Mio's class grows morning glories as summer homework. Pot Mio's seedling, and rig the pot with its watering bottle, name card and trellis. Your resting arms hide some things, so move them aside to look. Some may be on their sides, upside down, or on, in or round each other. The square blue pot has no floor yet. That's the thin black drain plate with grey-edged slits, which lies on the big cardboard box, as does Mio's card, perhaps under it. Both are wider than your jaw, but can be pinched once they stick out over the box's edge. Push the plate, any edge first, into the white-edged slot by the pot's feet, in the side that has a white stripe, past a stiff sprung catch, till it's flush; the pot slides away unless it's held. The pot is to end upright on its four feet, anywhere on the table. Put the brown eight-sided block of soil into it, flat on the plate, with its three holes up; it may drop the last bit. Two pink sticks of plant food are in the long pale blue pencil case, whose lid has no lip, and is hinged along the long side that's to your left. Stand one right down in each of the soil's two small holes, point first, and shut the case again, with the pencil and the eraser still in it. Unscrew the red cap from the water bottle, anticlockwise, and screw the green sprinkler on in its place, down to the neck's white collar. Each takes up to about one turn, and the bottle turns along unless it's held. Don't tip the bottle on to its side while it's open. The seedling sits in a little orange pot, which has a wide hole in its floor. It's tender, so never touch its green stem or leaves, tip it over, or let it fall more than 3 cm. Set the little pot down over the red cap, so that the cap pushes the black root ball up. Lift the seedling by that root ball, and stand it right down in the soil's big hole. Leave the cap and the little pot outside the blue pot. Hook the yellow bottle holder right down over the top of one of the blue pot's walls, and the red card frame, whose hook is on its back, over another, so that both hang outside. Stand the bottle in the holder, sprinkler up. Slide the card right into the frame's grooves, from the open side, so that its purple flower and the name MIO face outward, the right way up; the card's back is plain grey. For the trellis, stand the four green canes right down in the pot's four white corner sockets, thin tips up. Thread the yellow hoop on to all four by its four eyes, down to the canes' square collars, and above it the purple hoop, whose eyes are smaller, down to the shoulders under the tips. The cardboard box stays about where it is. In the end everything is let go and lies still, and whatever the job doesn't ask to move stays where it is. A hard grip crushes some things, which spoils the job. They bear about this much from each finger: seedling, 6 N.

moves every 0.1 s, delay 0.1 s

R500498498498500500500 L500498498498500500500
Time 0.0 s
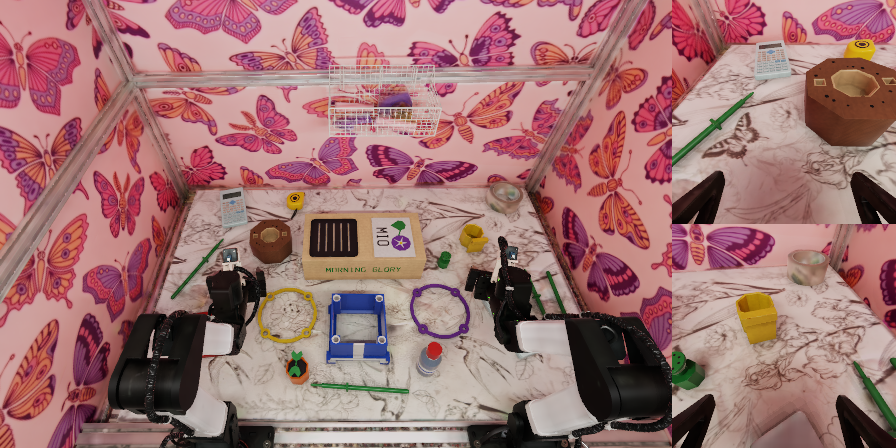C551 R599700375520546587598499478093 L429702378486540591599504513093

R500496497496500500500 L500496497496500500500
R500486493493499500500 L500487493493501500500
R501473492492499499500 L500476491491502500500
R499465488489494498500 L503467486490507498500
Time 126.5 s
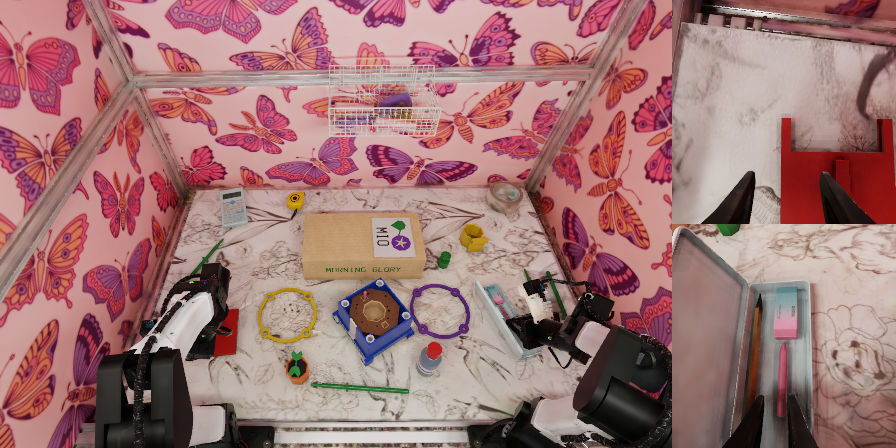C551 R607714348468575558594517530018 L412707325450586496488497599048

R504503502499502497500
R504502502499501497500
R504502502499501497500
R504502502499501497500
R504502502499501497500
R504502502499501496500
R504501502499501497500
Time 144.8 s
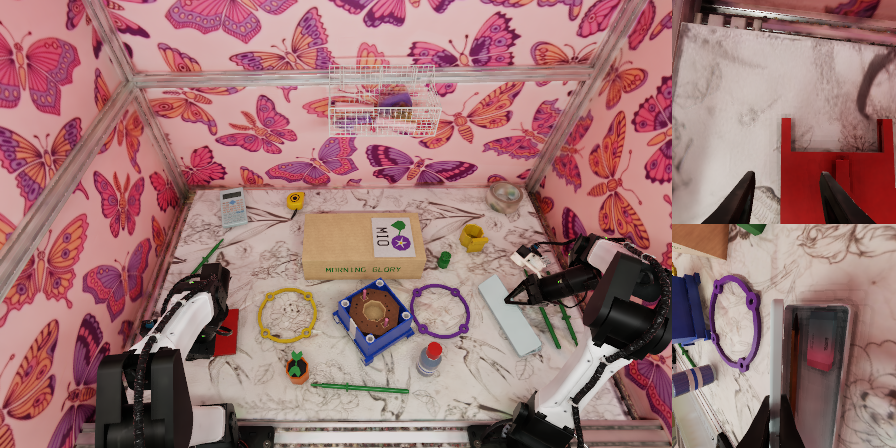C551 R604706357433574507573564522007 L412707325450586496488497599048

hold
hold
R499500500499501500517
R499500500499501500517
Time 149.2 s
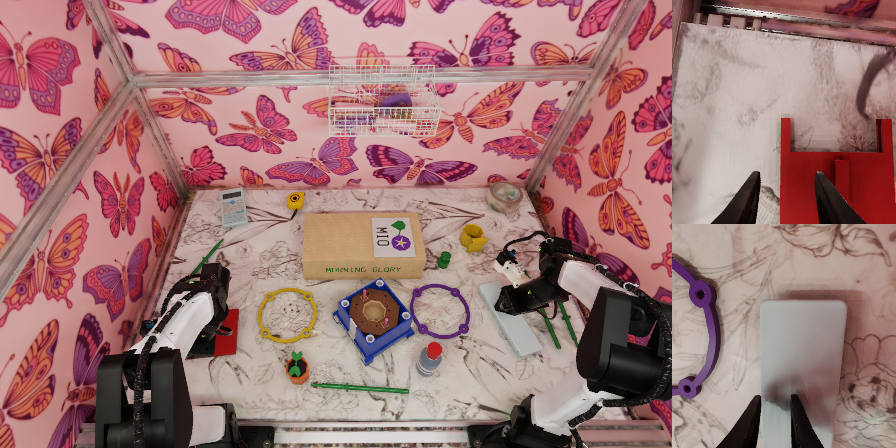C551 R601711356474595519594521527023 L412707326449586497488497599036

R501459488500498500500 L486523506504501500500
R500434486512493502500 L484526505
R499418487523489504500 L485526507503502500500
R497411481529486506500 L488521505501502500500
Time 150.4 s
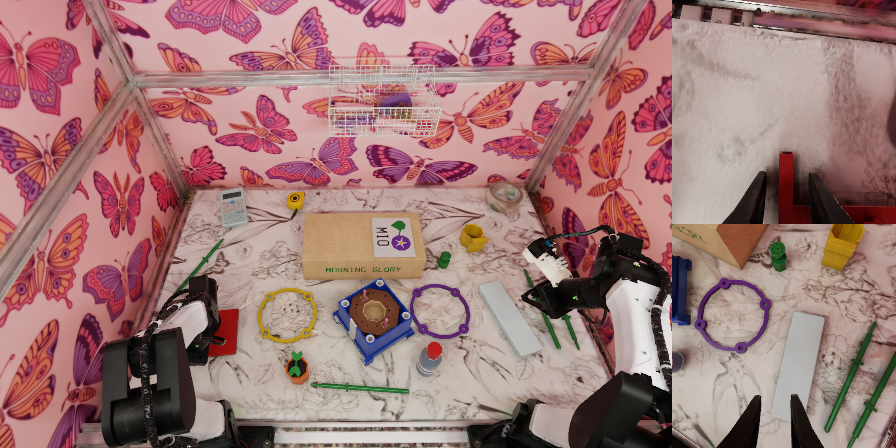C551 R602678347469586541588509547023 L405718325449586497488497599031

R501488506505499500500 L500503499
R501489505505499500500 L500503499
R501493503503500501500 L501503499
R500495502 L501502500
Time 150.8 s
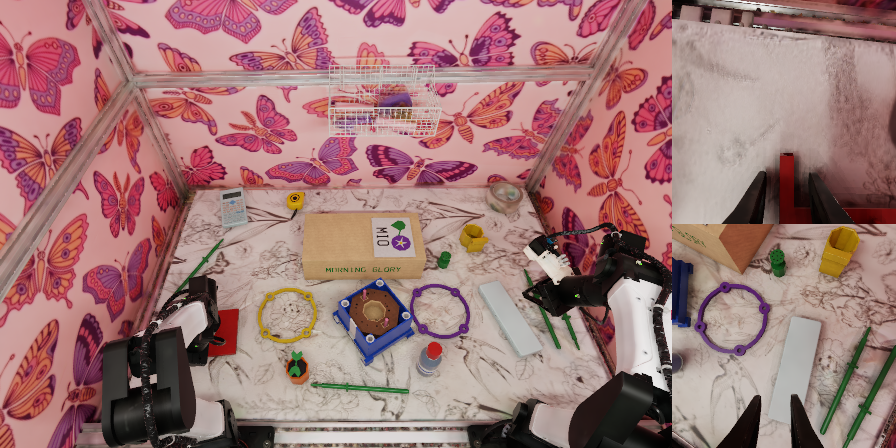C551 R603676348469585543587507548023 L405718324449586496489498599031

R500497501
hold
hold
hold
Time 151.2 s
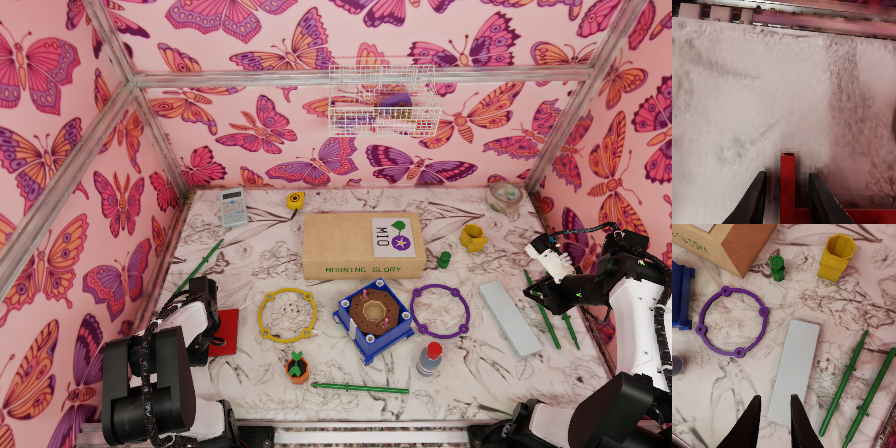C551 R603675349468584545587507548023 L405719324450586496489498599031

R494500498502497499508 L500500500500500500469
R487499497504494498508 L500500500500500500469
R471498494509487497500 L500500500500500500488
R456499490513481497500 L500500500500500500492
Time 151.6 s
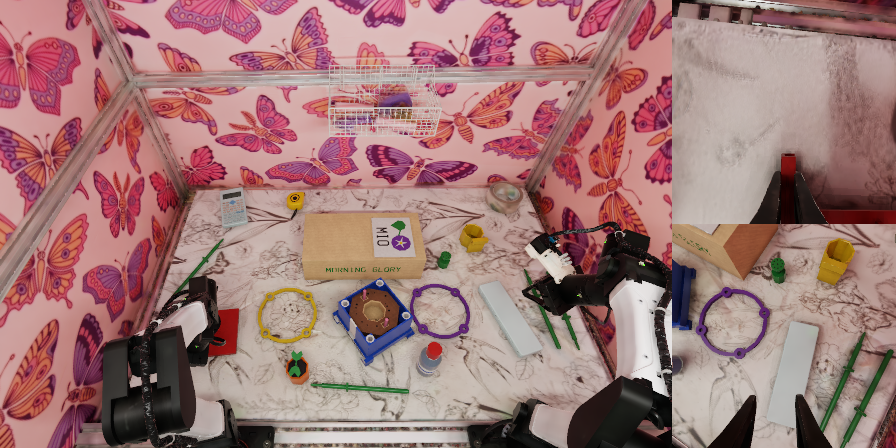C551 R601673348469583546586504550030 L405719325450586496489498599010

R440500486518473496500 L501494497499500499492
R433498485522469496500 L502489494497500499492
R428496485525467497500 L509477490495504496492
R428495487526468498500 L515465488492508493491
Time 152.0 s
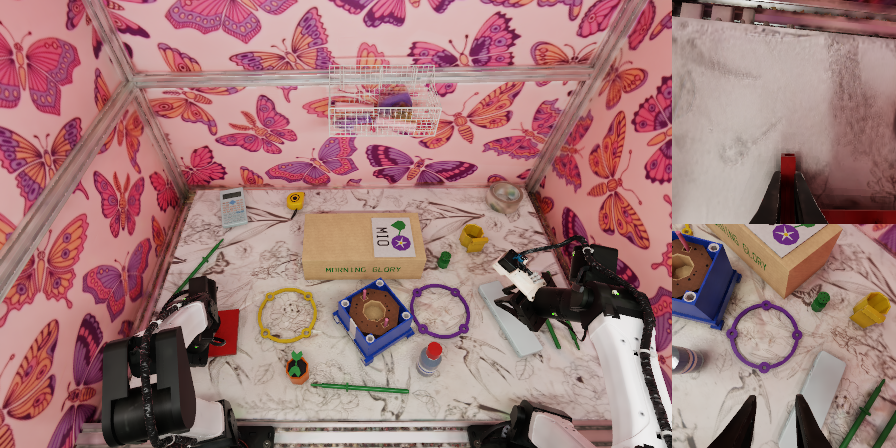C551 R581672342458576550568490573030 L406718324450587495489499599010

R428493489527469500500 L527453491492518487491
R429491491527471502500 L538448491490526482491
R430489493528473505500 L545447491489533479491
R430487494528474507500 L548447489489536479491
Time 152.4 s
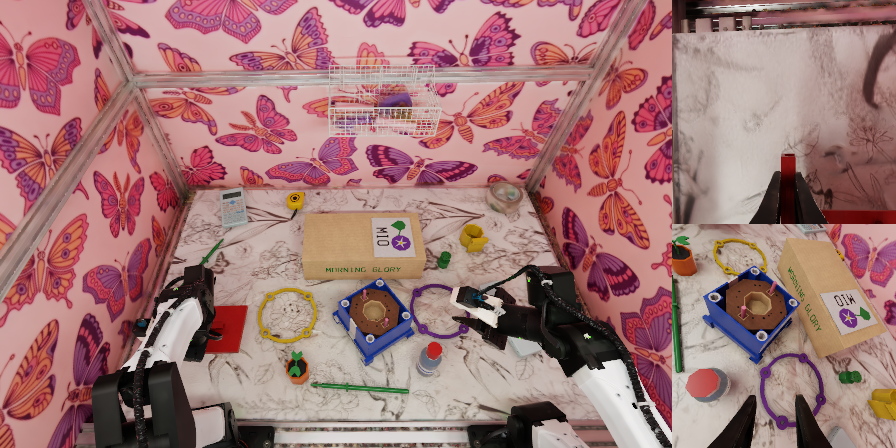C551 R558669335439564548538470588030 L410706323458591498501503600010

R429484494529475510500 L547447489490538480491
R426479493529474513500 L547447490491539480491
R425479491528473516500 L545454493493539481491
R424477488528472518500 L545460495495539481491
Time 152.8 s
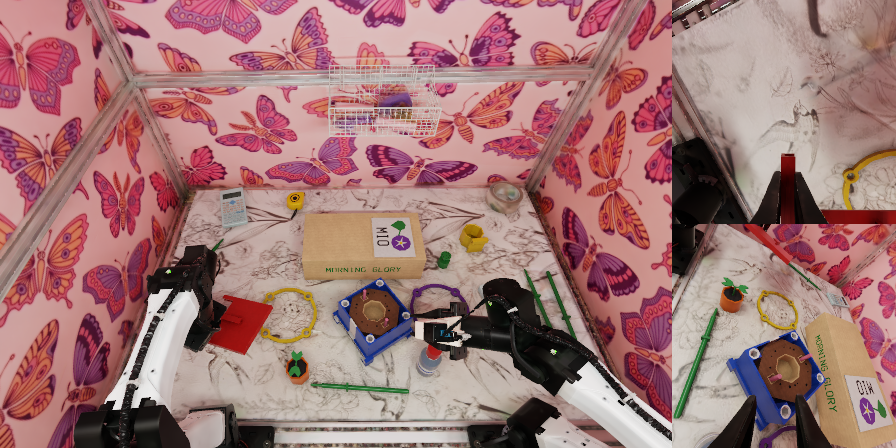C551 R531668326417547531503450586030 L424688324478597505542505591010

R425477484528471520500 L546472496496539481491
R426474479528469523500 L546480498497539481491
R438480480523473521500 L547490501498540481491
R448481482520476519500 L547496503499540481491
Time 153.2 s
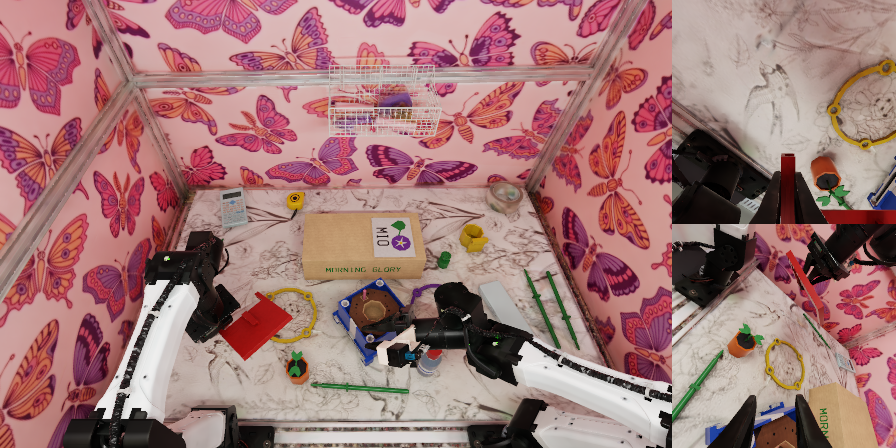C551 R508670319406534507482436575030 L435680325497600506573498569010

R463483488515484515500 L547502504500540481491
R473483493511490511500 L547506506501540480491
R485485498508495508500 L548511507503539479491
R491489500505499505500 L550517506503539478491
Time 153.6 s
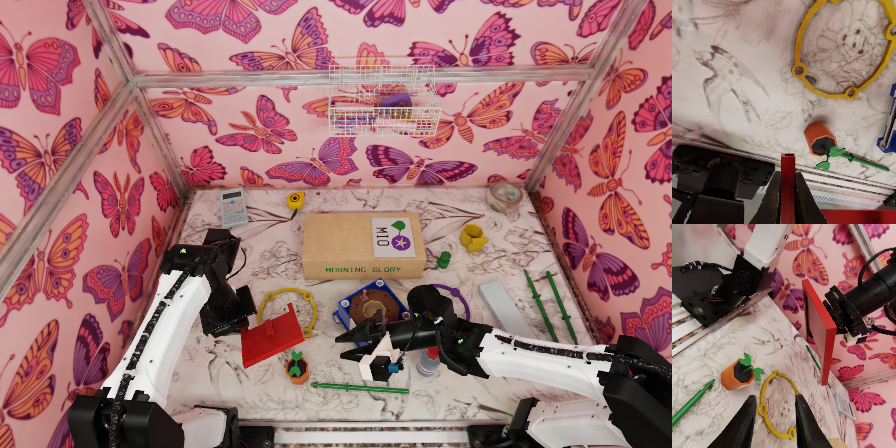C551 R497670315404527493475428565030 L446682326515599500592486537010

R494492501504500504500 L548518504503537478491
R495493502503501504500 L546517504504536478491
R495493502503501504500 L535511503504528482491
R495492501503501504500 L526507500504521486491
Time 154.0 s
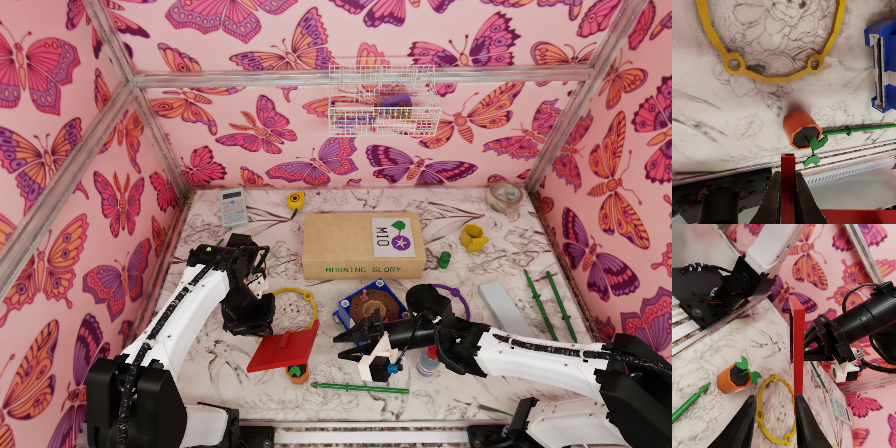C551 R496670315404526492475427563030 L458690327530595489595470504010

R496493501503501503500 L516501499503513491491
R496493501503501503500 L510499497501508495491
R496494502502501503500 L508497498501505496491
R497495503502502502500 L507497498500503497491
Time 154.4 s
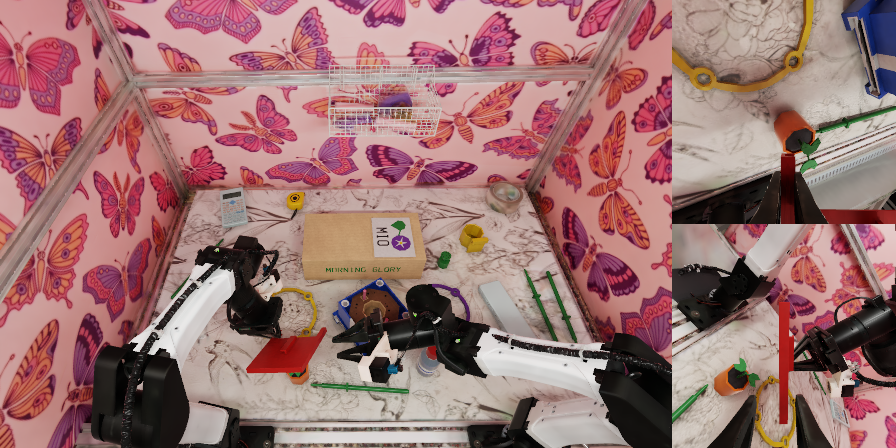C551 R496669315403525492476425562030 L461693328534593487593465492010

R498497503 L507496498500502497491
R499498502 L507496498500502497491
R500499502 L507496498500502497491
R500499502 L507496498500502497491
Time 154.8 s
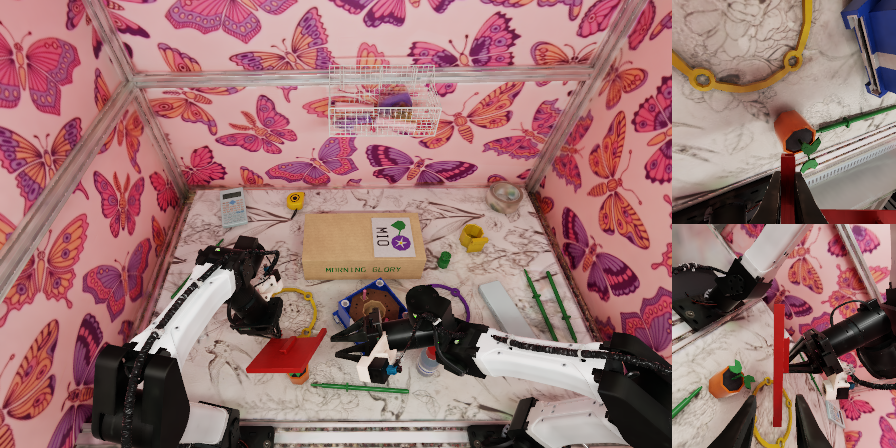C551 R495668315403523493477424561030 L461693328534593487593465491010

L506496498500501497491
L504497499
L503497499
L502498499
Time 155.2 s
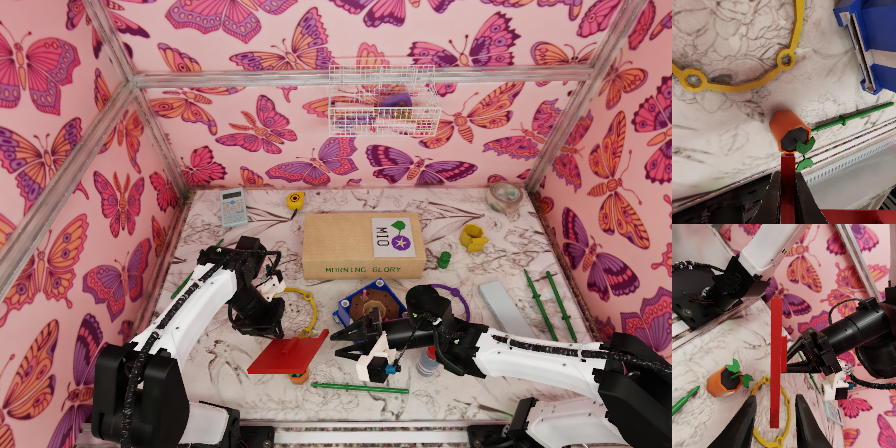C551 R495668316403523494478424561030 L462692327536592486592463490010

L501498500
hold
hold
hold
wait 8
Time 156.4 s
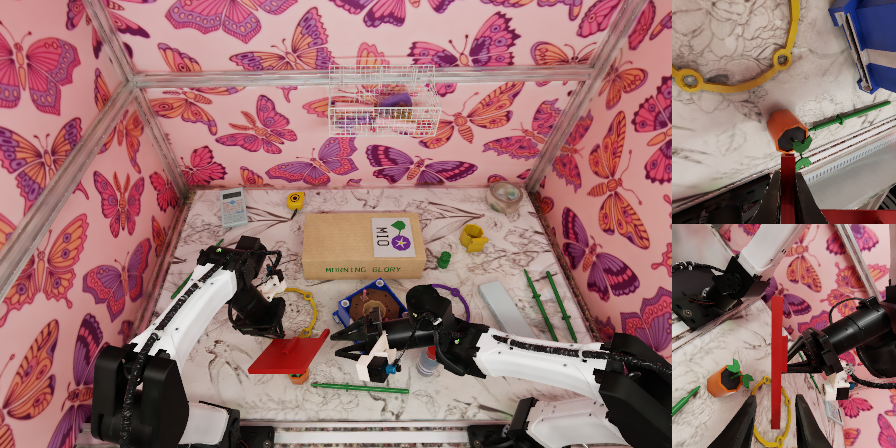C551 R495668316403523494478424561030 L463692327537592486592462489010

hold
R496500501
R491500502500501501500
R483502501
R477507501
R475508501
R475506502
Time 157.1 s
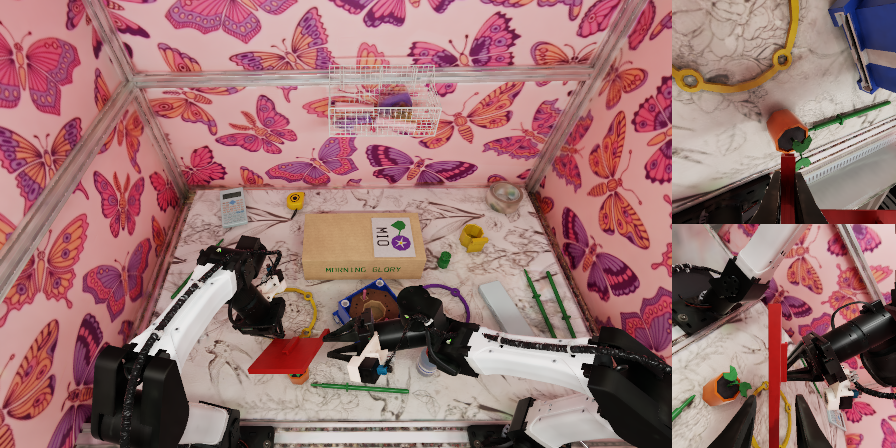C551 R491669315403524493477425562030 L463692327537592486592462489010

R479505501
R482506500500501501500
R489505501
R494503502
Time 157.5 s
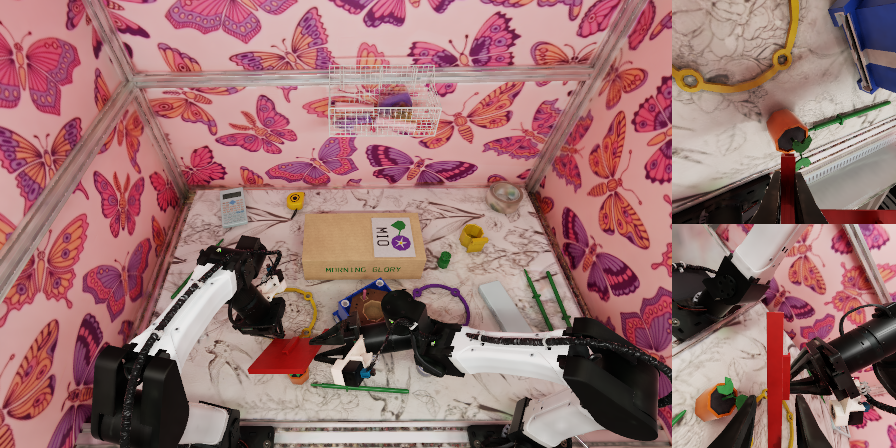C551 R485670314403524493477425562030 L463692327537592486592462489010

R496501502
R497501502
R497501502
R497502502
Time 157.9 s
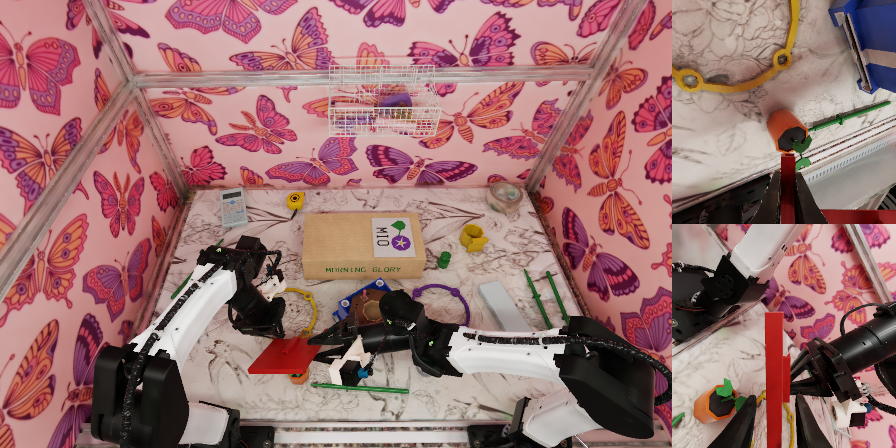C551 R484670315403524493477425562030 L463692327537592486592462489010

R497502501
R498502501
hold
hold
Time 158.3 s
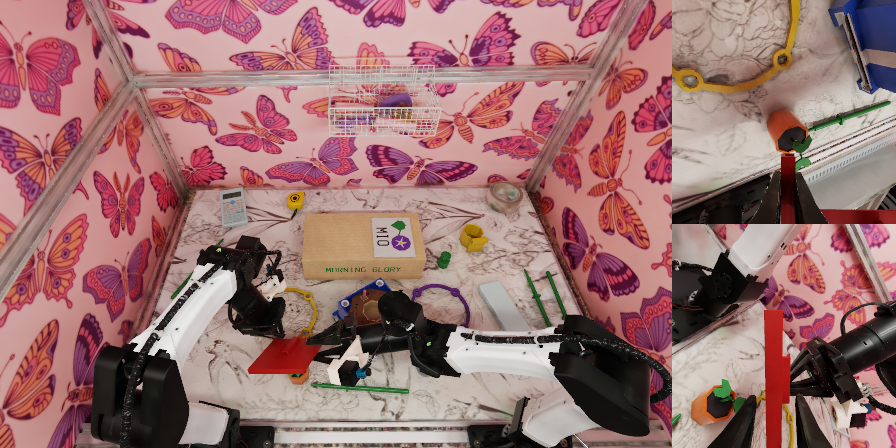C551 R483671315403523494478425562030 L463692327537592486592462489010

hold
hold
R500501500500500499469
R500501500500500499469
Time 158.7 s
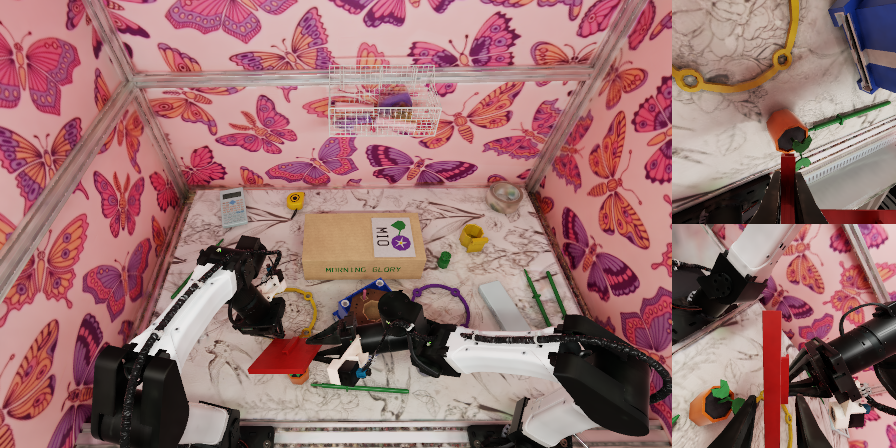C551 R483671315403523494478424562021 L463692327537592486592462489010

R501501500500500499488
R501501500500500500491
R501501500500500500491
R501501500500500500491
R500500500
R501500500
R501501500
R500501500
R500500500 L500500500500500500519
R500501500 L500500500500500500519
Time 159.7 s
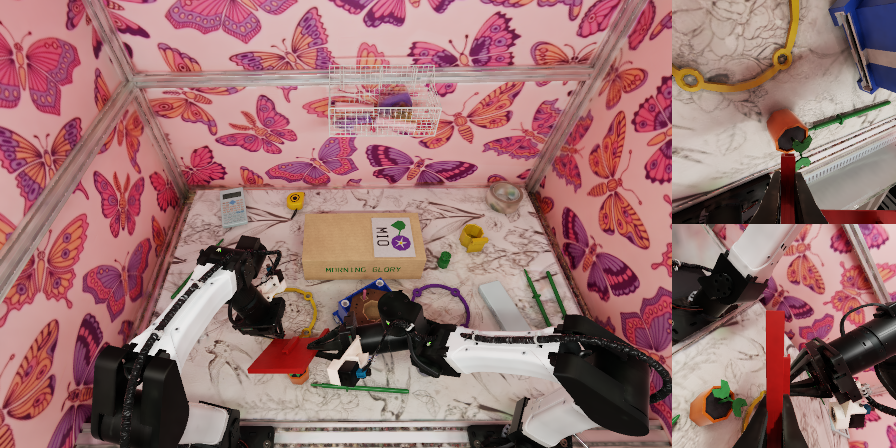C551 R483671315403523494478424562010 L462692327537592486592462489011

L500500500500500500516
R501500500
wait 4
L497495499
L494490497498500501500
L489478496497500501500
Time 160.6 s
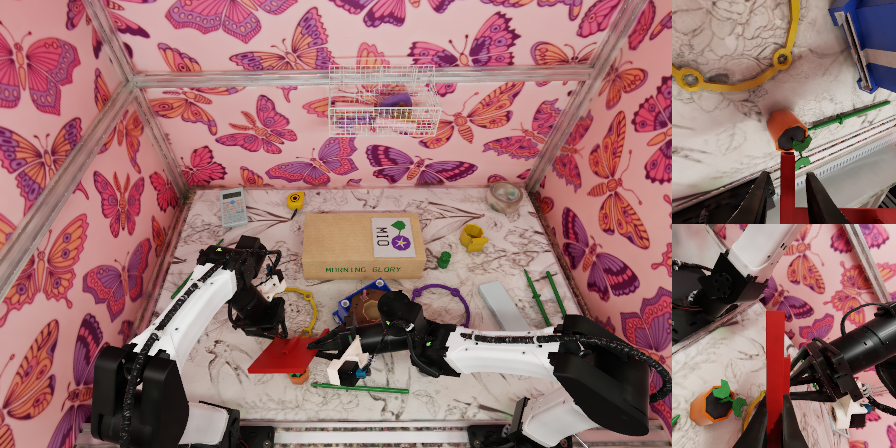C551 R483671315403523494478424562010 L462691327537592486592462489028

L485470494496501500500
L479472502504503496500
L476479509512505493500
R503501502495503495491 L468482514523508491500
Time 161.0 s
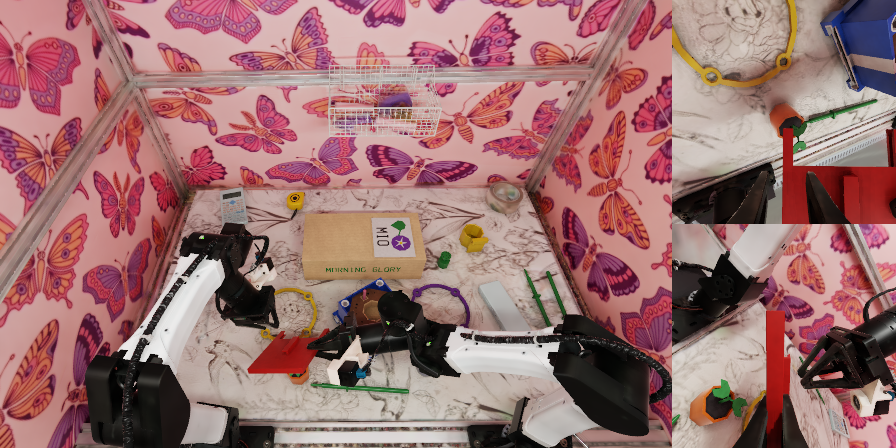C551 R483671315403523494478424562010 L459683329538592489592461490028

R505503504491506491491 L464479520532512489500
R511500508483513484491 L460477523539515493500
R514494512477518479491 L459478525542517498500
R515486516473523478491 L459479527543519505500
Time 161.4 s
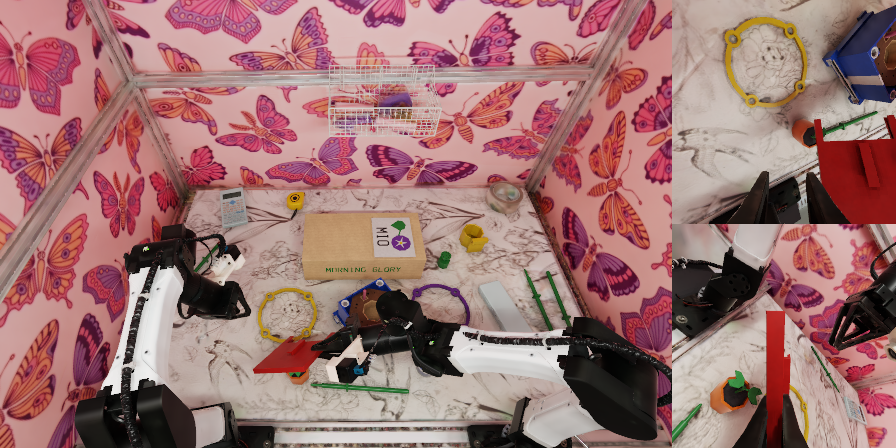C551 R485674315405531495474432569010 L445677334544589512589458480028

R517487517471525478491 L458479528543518510500
R519496517469527477491 L462482526539517514500
R521502517468528476491 L466483524535515516500
R522504517469529477491 L477489518526513513500
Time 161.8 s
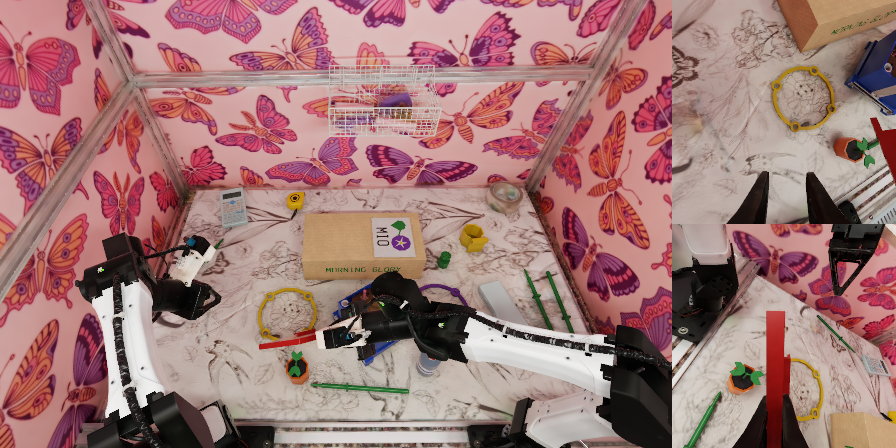C551 R488666322413549506484459590010 L429670342539581543588480457028

R521506516470530478491 L485494513518510510500
R521514516471531478491 L494499508510508505500
R521520517471532477491 L498501505506506502500
R522522518473533477491 L500502505504504501500
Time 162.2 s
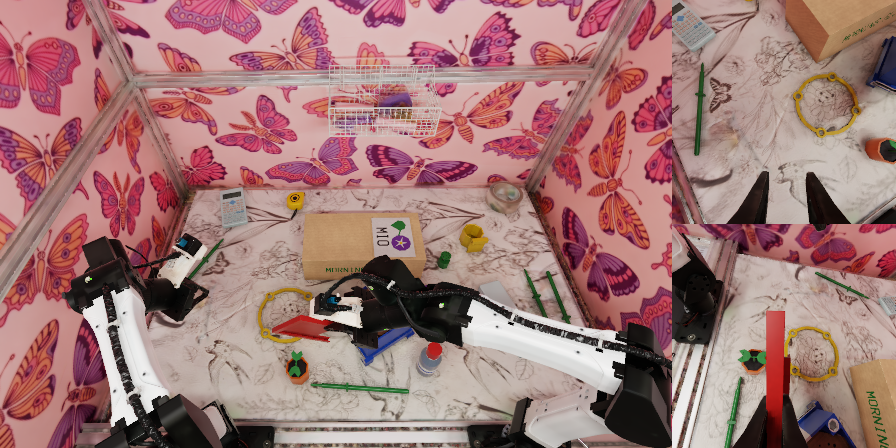C551 R492665326426566512505487599010 L424667345535578552586496449028

R523521519475534477491 L500502504504503500500
R524521519478536477491 L500502505503502499500
R526522519480537477491 L500502505503502499500
R527522518483538477491 L500502505503502499500
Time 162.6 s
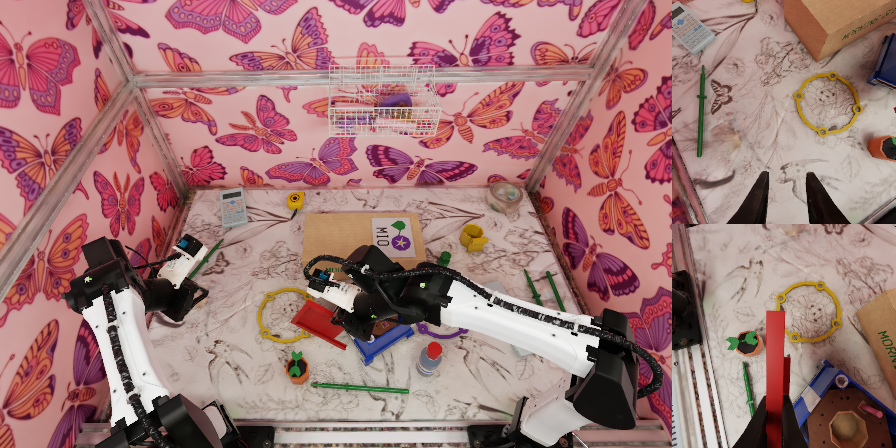C551 R495671333445582515536507593010 L423667345535578552585497447028

R529523518485539476491 L500502504503502499500
R529521517488539476491 L500502503
R529520517490538476491 L500501502
R522516514492531481491
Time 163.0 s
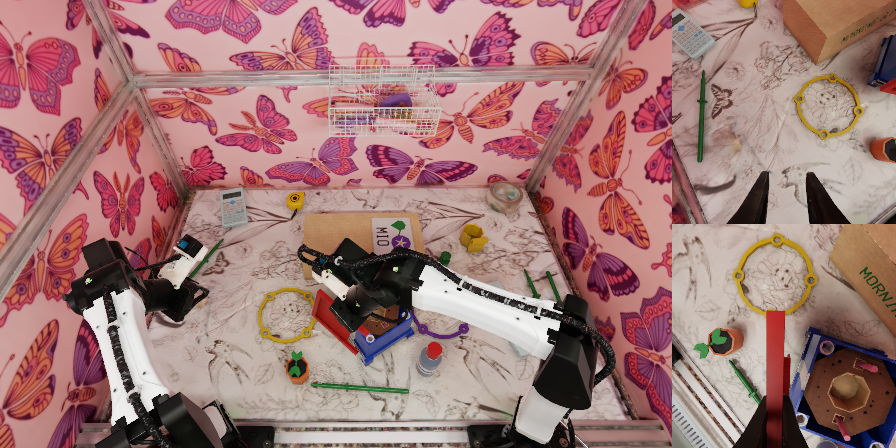C551 R500677338468593518568510572010 L424667346536576553584498446028

R516512511495524487491
R511506506497515492491
R507502504498509496491
R506500503499504497491
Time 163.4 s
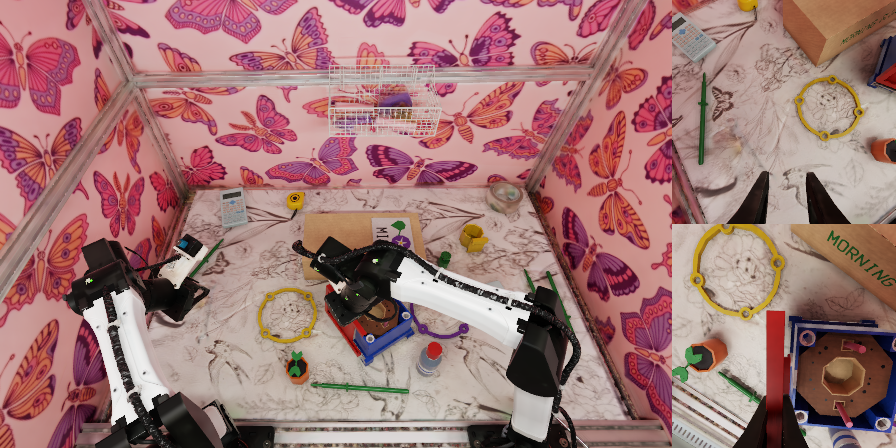C551 R502680341480596518583507555010 L424667346537576554584498445028

R506501503500502496491
R507502502500501496491
R507502502500501496491
R507502502500500496491
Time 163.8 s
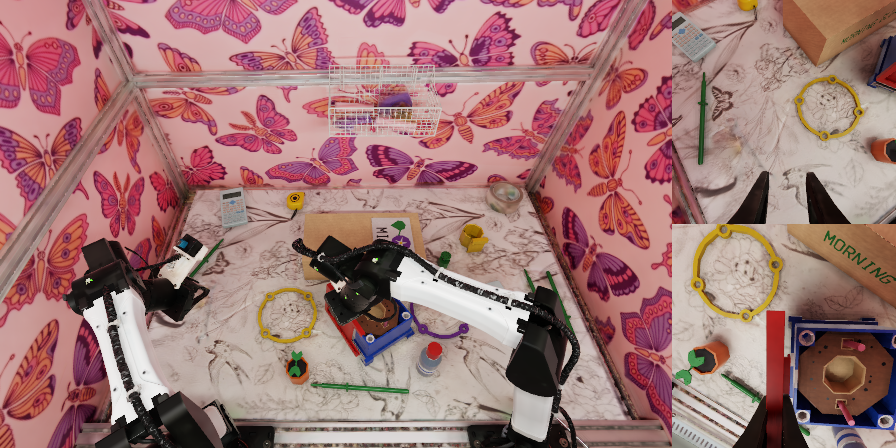C551 R502679341480596518585507553010 L424667346537576554584498445028

R507502502500500496491
R506502502500500496491
R505501502500500497491
R503501501
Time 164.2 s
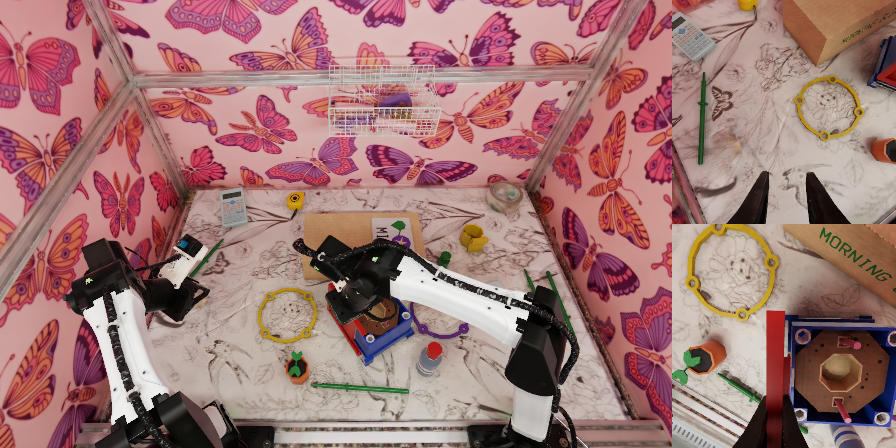C551 R502680341482597518585506552010 L424667346537576554584498445028

R502500500
hold
hold
hold
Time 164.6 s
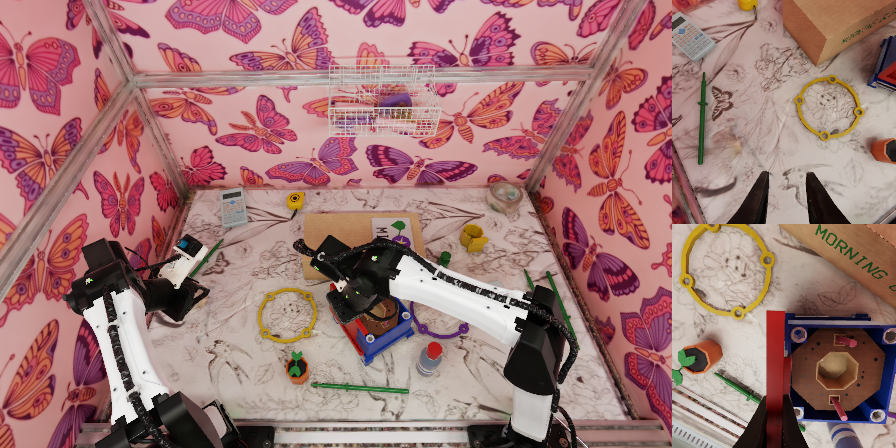C551 R503680341484597518585505552010 L424667346537576554584498445028

hold
R501502500499499499491
R503504499497498497491
R505507500496498496491
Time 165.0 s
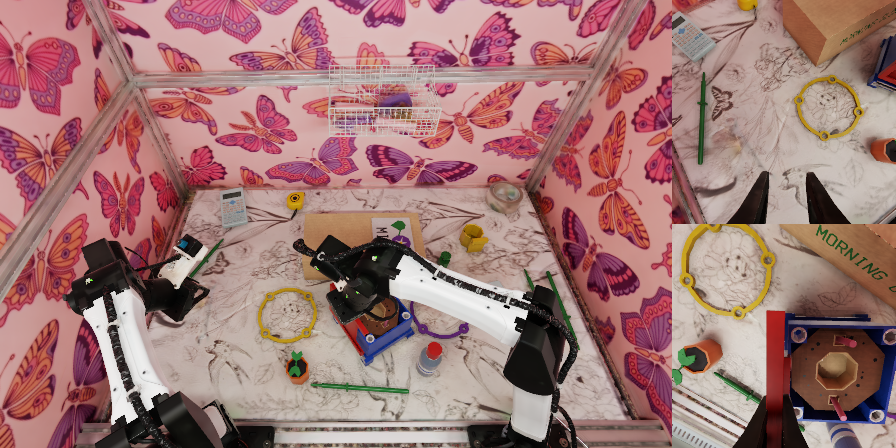C551 R503680342484597518585504553010 L424667346537576554584498445028

R506509501496499496491
R503510501497499498491
R500509501499499500491
R500511500500500499491
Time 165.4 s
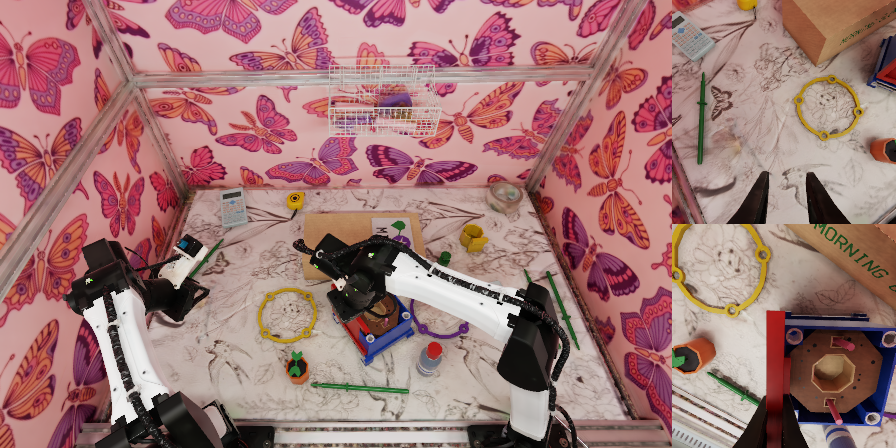C551 R504682343487598516585503553010 L424667346537576554584498445028

R500513498501500497491
R501515496500500497491
R501515495499500496491
R503513496499500496491
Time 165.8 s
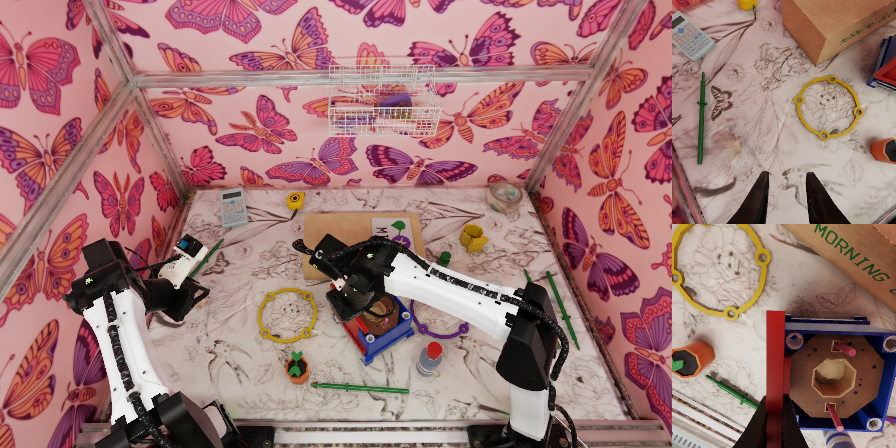C551 R504683343486598517585502553010 L424667346537576554584498445028

R503511496499500497491
R503509496
R503508495
R503508495
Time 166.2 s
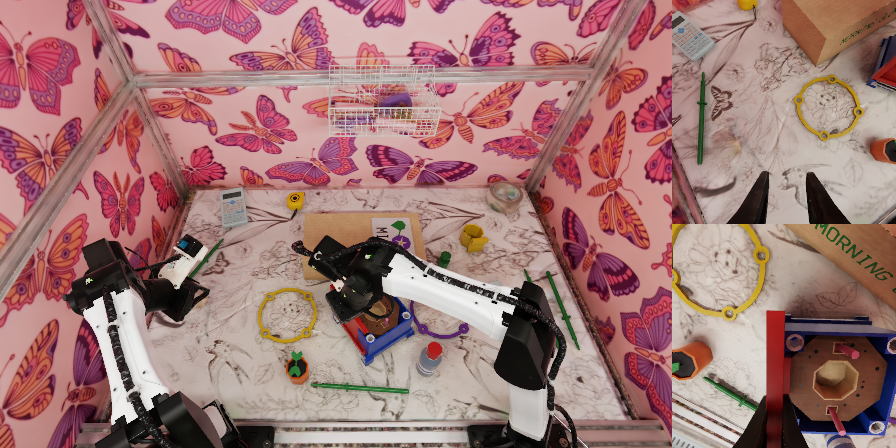C551 R504684343487598517585502553010 L424667346537576554584498445028

R503506496
R503505496
R503505496
R503505497
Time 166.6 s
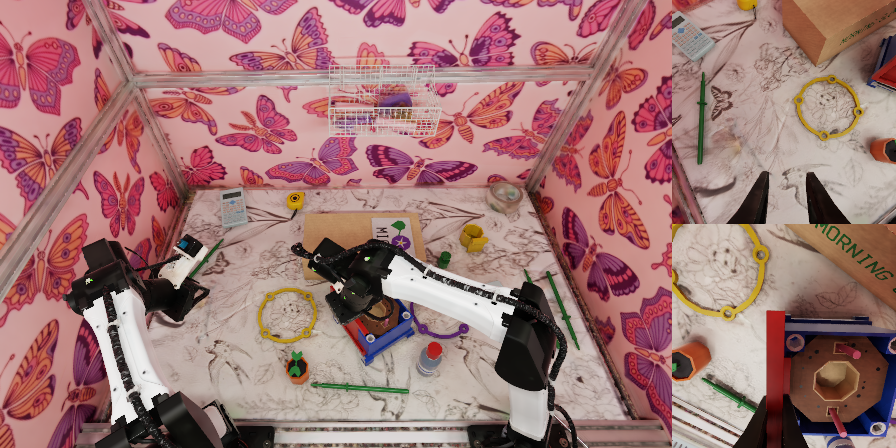C551 R504684343488598518584501554010 L424667346537576554584498445028

R503505497
R503505497
R503505497
R502504497
